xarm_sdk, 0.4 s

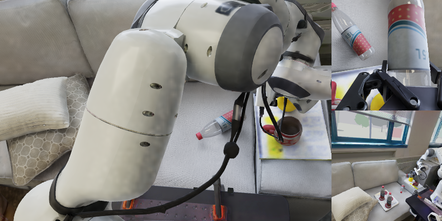R 588 -245 249, 50 50 -71, 85 -14 50, 66. Camera 0 -212 1069, 48 30 -82, 15 -95 -26
arm.set_servo_cartesian([587.6, -244.6, 248.5, 144.6, -29.5, 100.0])
arm.set_gripper_position(670)

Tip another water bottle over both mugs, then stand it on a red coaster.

arm.set_servo_cartesian([615.7, -253.5, 233.8, 142.1, -35.9, 101.1])
arm.set_gripper_position(267)
